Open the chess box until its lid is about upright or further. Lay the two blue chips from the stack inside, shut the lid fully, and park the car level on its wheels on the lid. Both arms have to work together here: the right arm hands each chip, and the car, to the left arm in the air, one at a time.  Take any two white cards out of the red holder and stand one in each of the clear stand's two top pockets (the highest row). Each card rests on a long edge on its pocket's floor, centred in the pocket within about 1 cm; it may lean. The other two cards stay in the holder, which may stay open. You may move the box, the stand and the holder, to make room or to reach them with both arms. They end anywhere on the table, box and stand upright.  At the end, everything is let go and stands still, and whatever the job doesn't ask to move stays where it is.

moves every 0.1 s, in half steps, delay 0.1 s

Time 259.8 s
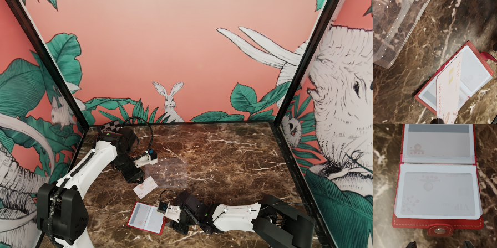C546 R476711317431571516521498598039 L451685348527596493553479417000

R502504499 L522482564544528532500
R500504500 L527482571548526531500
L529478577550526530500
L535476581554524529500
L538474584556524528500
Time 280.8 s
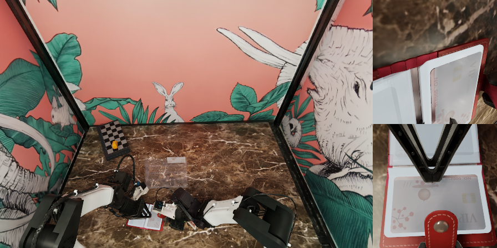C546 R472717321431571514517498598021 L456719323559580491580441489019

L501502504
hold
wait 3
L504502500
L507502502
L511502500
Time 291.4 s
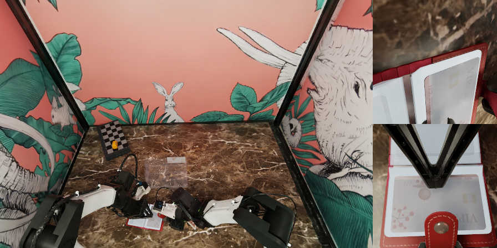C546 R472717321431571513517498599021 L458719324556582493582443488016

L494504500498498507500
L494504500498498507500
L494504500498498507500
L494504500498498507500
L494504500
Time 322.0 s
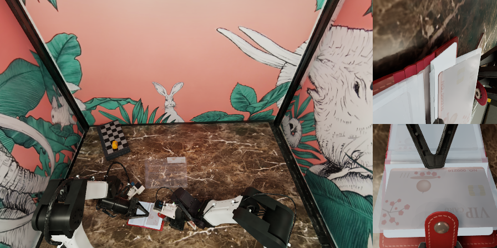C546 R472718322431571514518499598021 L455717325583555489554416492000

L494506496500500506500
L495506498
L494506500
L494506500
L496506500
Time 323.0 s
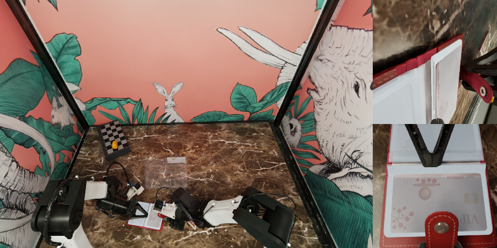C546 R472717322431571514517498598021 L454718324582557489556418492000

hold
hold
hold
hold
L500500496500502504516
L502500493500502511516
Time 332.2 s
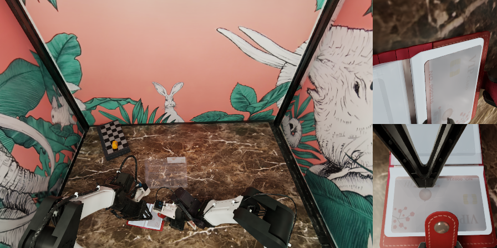C546 R472717322431571514517498598021 L457719322557582491581442487015

L500500494
L500500494
L502500493
L502500493
L502500493
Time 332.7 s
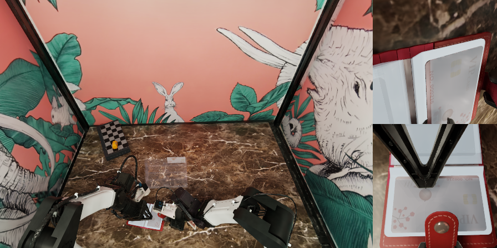C546 R472717322431571514517498598021 L457719322556582492582443488015

L502500493
L502500493
L502500493
L502500493
L502500493
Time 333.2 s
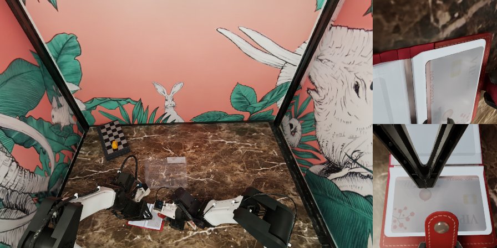C546 R472717322431571514517498598021 L457719322556583492582444488015

L502500493
L502500495
L502500495
L500500496
L500500496
L500500496
L500500496
L500500496
L500500496
L500500496
L500500496
L501500497
L502500499
L503502501
L503502503
L504502505
L505502507
L505502509
L506502511
L506502511
L506502511
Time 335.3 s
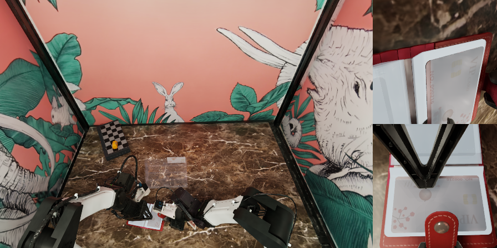C546 R472717322431571514517498598021 L457719322555583492582444489015

L506502511
L504502511
L506502511
L506502511
L506502511
L506502511
L504502511
L504502511
L506502511
L506502511
L506502511
L505500507
L503500501
L503498501501502497500
L503496501500502496500
L503496501502502493500
L503494501501500491500
L503494501498500484500
L503494501498500477500
L503492501496502474500
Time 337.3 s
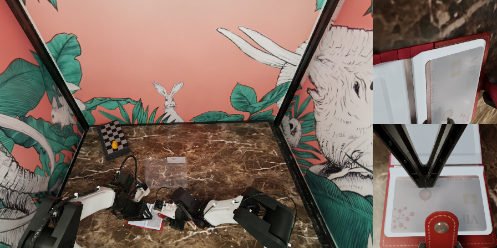C546 R472717322431571514517498598021 L457719322559580492580440489015

L504492500496502474500
L503492501496502474500
L504492500498502471500
L504492500498502471500
L504492500498502471500
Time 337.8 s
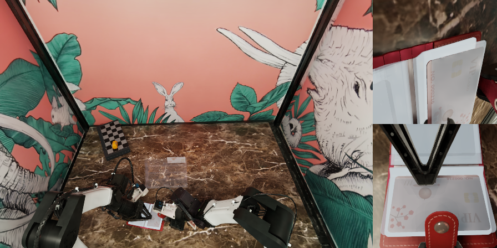C546 R472717322431571514517498598021 L457719322570571490570429491015

L504492500500502478500
L504494500501502485500
L504494500501502491500
L504494500501502491500
L504494500499502492500
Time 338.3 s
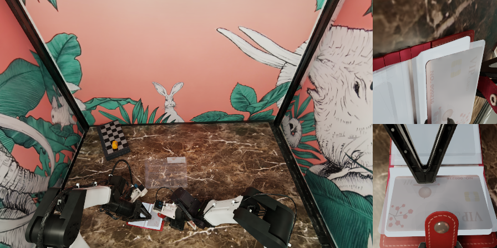C546 R472717322431571514517498598021 L457719322574566489566425491015

L504494500499500492500
L504494500500500494500
L504494500
L504494500
L504494500
L504494500
L504494500
L504494500
L504494505500500494500
L505494509499500492500
L505496513498500490500
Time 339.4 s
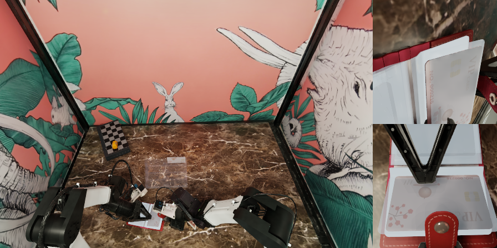C546 R472717322431571514517498598021 L457719322575565489564424491015

L506496517499500492500
L508496521501502491500
L507496525503502492500
L507496525504502494500
L507496525507502495500
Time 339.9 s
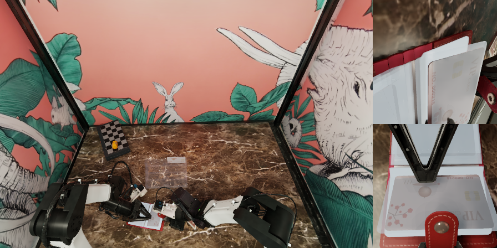C546 R472717322431571514517498598021 L457719322577562486562421495015

L507496525509502496500
L507496525511502496500
L507496525511500496500
L507496525511500496500
L507496525511500496500
L507496525511500496500
L507496525511500496500
L507496525511500496500
L507496525511500496500
L507496525511500496500
L507496525511500496500
L507498519512502504500
L505500513513502512500
L505500507514502520500
L503502501514502527500
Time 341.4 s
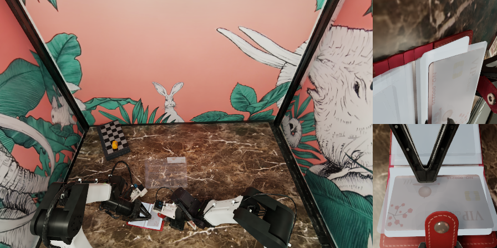C546 R472717322431571514517498598021 L457719322575565487564424493015

L501502504510500520500
L501502504506498521500
L500502504504498526500
L500502506506498532500
L500502506505498536500
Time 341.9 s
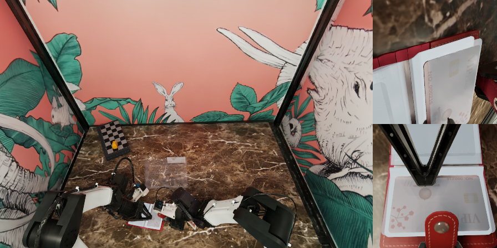C546 R472717322431571514517498598021 L457719322565575490574434488016

L497502510504496526500
L494502513501496519500
L493500515500496511500
L493500520501498508500
L493500520501498508500
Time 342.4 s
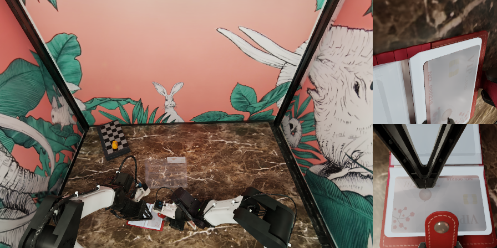C546 R472717322431571514517498598021 L458719322559580490579441487016

L492502518503498507500
L494504517503496507500
L494504517505496507500
L494504519505496507500
L494504517505498507500
L494504517505498507500
L494504517505498507500
L494504519505496507500
L494504517505498507500
L494504517505498507500
L494504517505498507500
L494504517505498507500
L494504517505498507500
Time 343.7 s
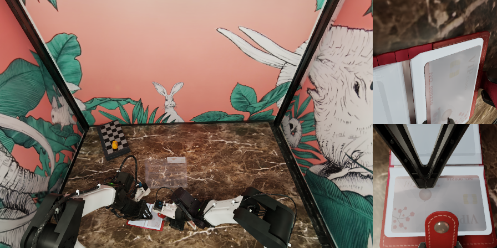C546 R472717322431571514517498598021 L458719322558581489580441488016

L494504517507498506500
L494504517507498506500
L494504517507498506500
L494504517507498506500
L494504517507498506500
L494504517507498506500
L494504517507498506500
L493500511507498506500
L491496505507498506500
L491496505507498506500
R500500500502500510490 L490494508505498509500
R500500500503500518490 L491494510506498511500
R499500498504500526490 L490492512506498511500
R497500497504498528490 L490490514507496512500
R497500497505498530490 L490492514508496521505
R495500498505498530490 L493492515509496529505
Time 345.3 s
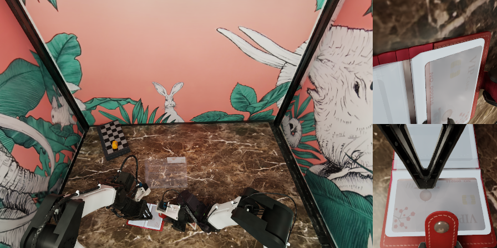C546 R472717321421560516518498598021 L458719322556582489581443487018

R495500498504498522490 L493494515509496535500
R493500498502498512490 L491496516510496537500
R494500500 L491496516510494537500
R494500502 L492496518512494536500
R494500502 L492494518512492536500
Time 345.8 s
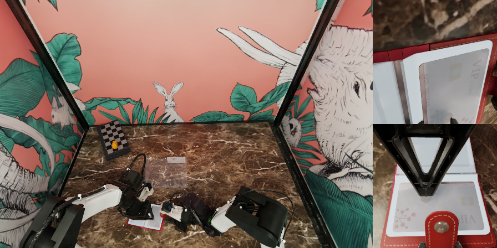C546 R473717321417553516519499598021 L458719322537592491591461484020

R494502502 L494494517512492536500
R496502501 L494494517510492526500
R496502501 L494492517508494514500
L494492519507494506500
L496492519506494504500
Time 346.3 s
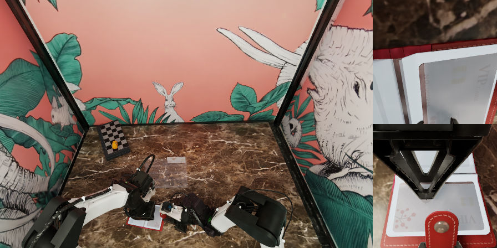C546 R472717321416552516518499598021 L458720322524597494595475484020

L496492519505496502500
L496492519505496502500
L497492516505496502500
L497492516507496502500
L499492515506498500500
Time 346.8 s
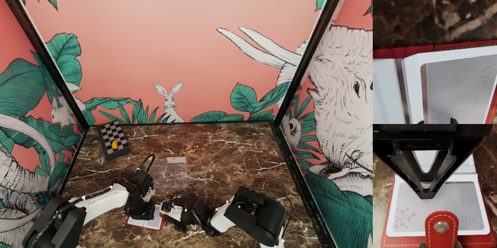C546 R472717322416551517518499598021 L457719322523597494596476486020

L501494515506500500500
L502494512
L501496508
L500498504
hold
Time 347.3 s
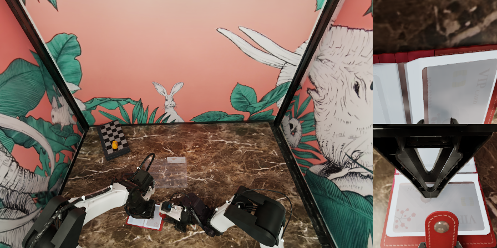C546 R472717322416552516518499598021 L458719324522597495596477485020

hold
L499500503
L498502501
hold
L498504501
L497504499
L499506498
L499506498
L499506498
L499506496
L499506496
L498506494
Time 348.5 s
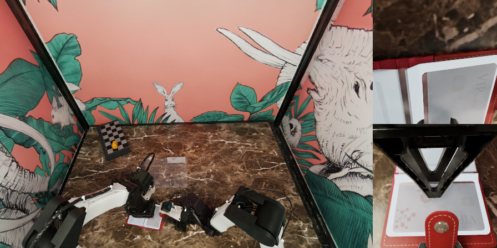C546 R472717322416552516518499598021 L458719324523597497596477485020

L498506494
L498506494
L497504493
L498504494
L498502494
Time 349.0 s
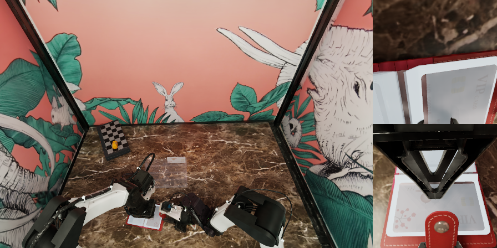C546 R472717322416552516518499598021 L458719324523597497596477484020

L498502494
L498502494
L498502494
L498502494
L499502496
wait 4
L499502498
hold
hold
hold
L501502497
L504502499
L506502498
L506500498
L504500499
hold
hold
L504500499
hold
L503500501
L504498499499498498500
L504496499
L504494499499498496500
L504494499498500488500
L504492499496500478500
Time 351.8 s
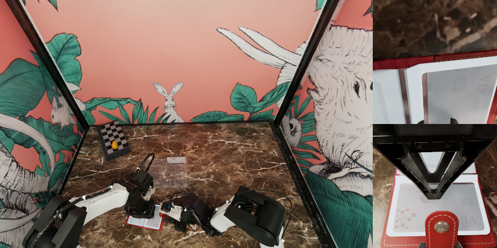C546 R472717322416552516518499598021 L458720324523597497596477485020

L507492497495502470500
L507490497495502465500
L507490497499504464500
L507490497499506464500
L507490495500506461500
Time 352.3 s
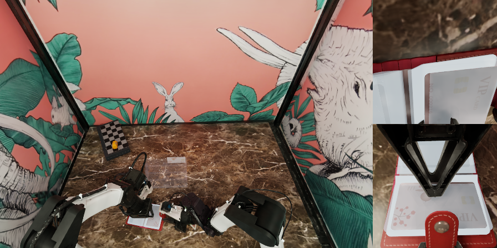C546 R472717322416552516518499598021 L458719324540591493591459490020

L507490495500508461500
L507490497500508460500
L507490497498508460500
L508490499500506460500
L508490499502506461500
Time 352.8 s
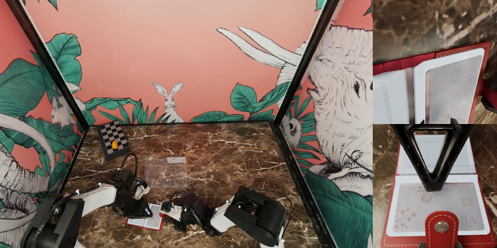C546 R472717322416552516518499598021 L457719324558581490580441492020

L508490499503506463500
L508490499503508463500
L508490499503506463500
L508490499505506462500
L508490499506506472500
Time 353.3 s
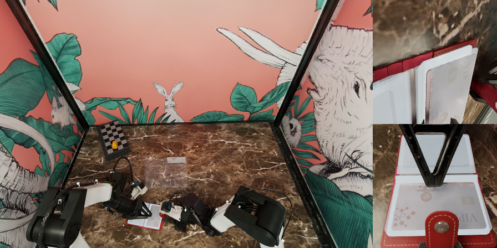C546 R472717322416552516518499598021 L457718324573567488567426495020

L508492499507506480500
L508492499508506488500
L508492499507504491500
L506492500505504492500
L506492500505504492500
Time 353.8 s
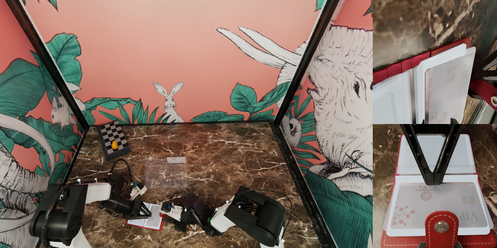C546 R472717322416552516518499598021 L457718324576564488563423493020

L506492500503502492500
L506492500503502492500
L506492500502500493500
L506492500500500494500
L506492500
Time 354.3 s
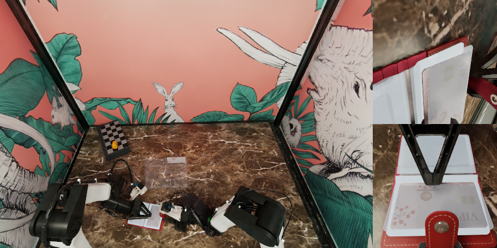C546 R472717322416552516518499598021 L457718324577563488562422491020

L506494500
L504494500
L504494500
L504494500
L504494500
L504494500
L504494500
L504494500
L504494500
L504494500
L503496501500500506500
L502498499501500515500
L500500500503500525500
L498502501506500532500
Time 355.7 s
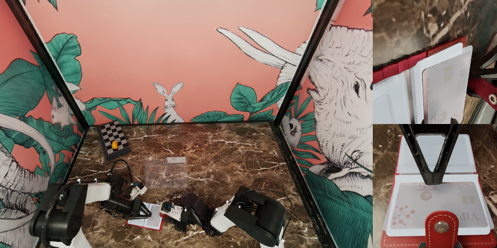C546 R472717322416552517518499598021 L457718324576564489563423491021

L496504501507500542500
L494508502508500548500
L493510503508498555500
L491510504507496557500
L491508504506494560500
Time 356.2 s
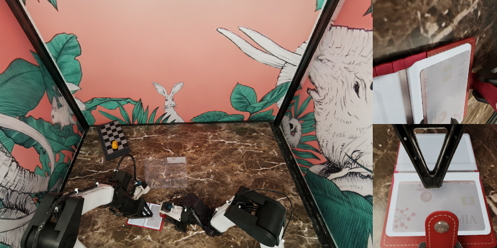C546 R472717322416552517518499598021 L458718324558581491580441486021

L491508504506494560500
L491506504508494561500
L491504504509492558500
L491502504508492544500
L491500504506492528500
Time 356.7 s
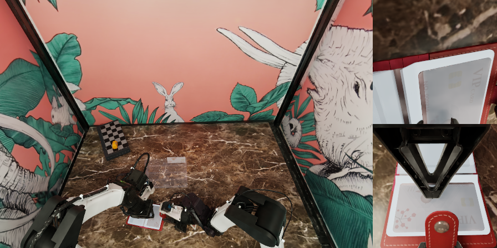C546 R472717322416552517518499598021 L458720324529595495594470482021

L491500504504492516500
L491500504502494512500
L491500504502494510500
L491500504502494510500
L493500503502494512500
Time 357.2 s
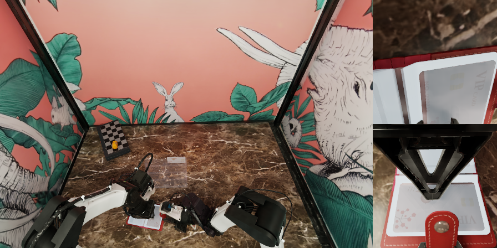C546 R472717322416552517518499598021 L458720324527596495595472484021

L495500504502496510500
L495500504501496508500
L497500503
L497500503
L497500503
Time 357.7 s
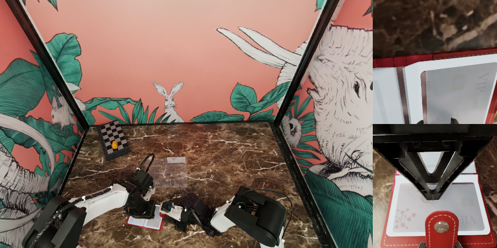C546 R472717322416552517518499598021 L458720324524597496596476485021

L497500503
L497500503
L497500503
hold
hold
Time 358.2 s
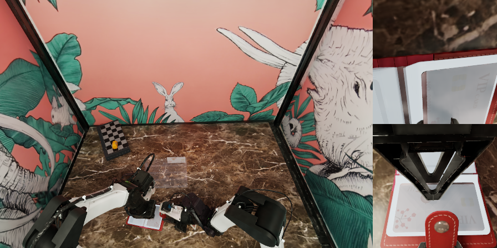C546 R472717322416552517518499598021 L458720324524597496596476486021

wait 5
L500500500
L504500499
L502498499
L502496499
L502492499
L502490499
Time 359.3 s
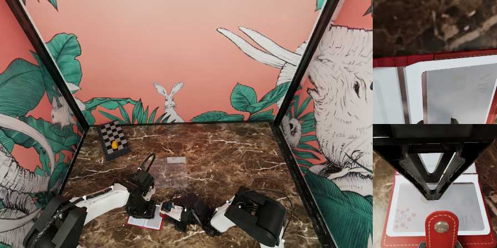C546 R472717322416552517518499598021 L458720324522597496596477486021

L502490499
L502490499
L502490499
L502492499
L502492499
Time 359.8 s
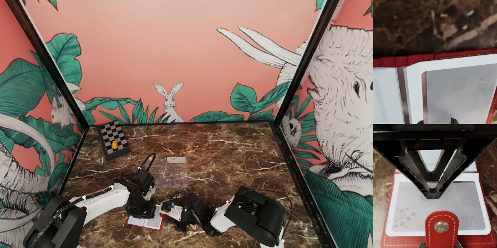C546 R472717322416552516518499598021 L458719324522597496596477486021

L502492499
L502492499
L502492499
L502494499
L502496499
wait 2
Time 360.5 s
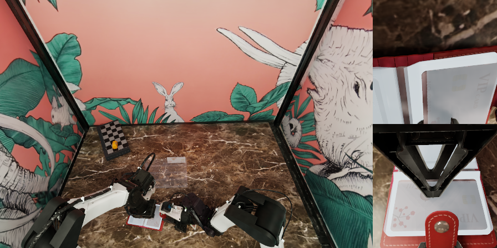C546 R472717322416552516518499598021 L458718324522597496596477486021

hold
L502500499500500496500
L502500499501500491500
L503498501497500482500
L502500499496502474500
L504502499494502468500
L506502498498504467500
L506502498498504467500
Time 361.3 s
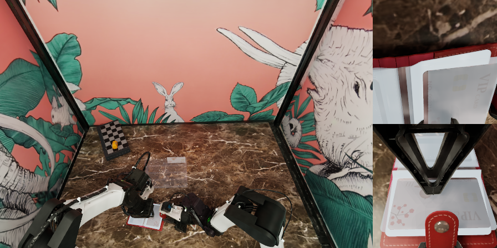C546 R472717322416552516518499598021 L458717324534594494593465488021

L506502498497506465500
L506502498497506465500
L506502498497506465500
L506504498498506473500
R499496503 L506508498500506483500
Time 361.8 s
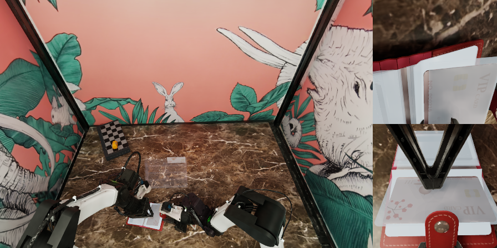C546 R472718322416552516518499598021 L458716324551586492585449490021

L506508498500506489500
L504510499502504493500
L504510499502504493500
L504508499502502493500
L504508499500502494500
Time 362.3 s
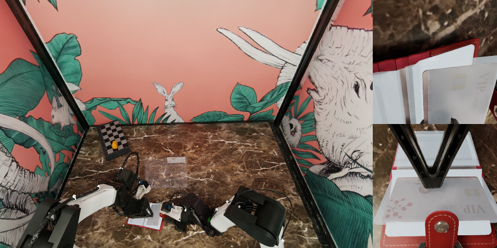C546 R472717322416552516518499598021 L458717323553585493584447488021

L504506499
L504504499
L504500499
L504498499
L504498499
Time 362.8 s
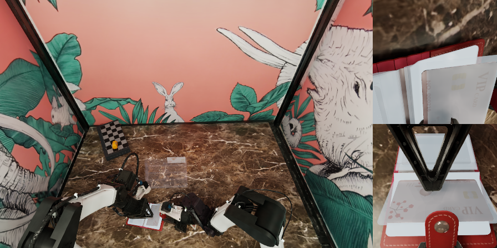C546 R472717322416552516518499598021 L458718323553584492583446488021

L504498499
L504498499
L504498499
L504498499
L504498499
L504498499
L499500498499500498490
L496502500499500498490
L496502500499502492491
L497502499497502486500
L499500498496502478500
L499500498496502472500
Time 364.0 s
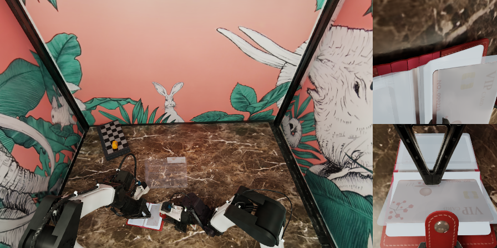C546 R472717321416552516518499598021 L456718324558581491580441490008

L499500498497502469500
L500500500499502468500
L500500500501504468492
L500498500500504466492
L503496501501504474500
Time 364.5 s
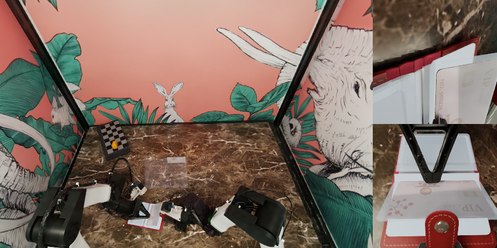C546 R472717322416552516518499598021 L456719324574566489566425493003

L504494500501504485500
L504494500502504495500
L506492500
L506492500
L506492500
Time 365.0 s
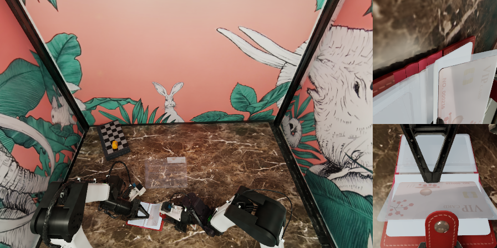C546 R472717322416552516518499598021 L456720324578562489562422492000

L506492500
L506492500
L506492500
L506492500
L506492500
L506492500
L506492500
L506492500
L506492500
L506492500
L506492500
L506490500499502498514
L508488499500502500514
L510488498500502500511
L504492499500502506500
L504494499500502511500
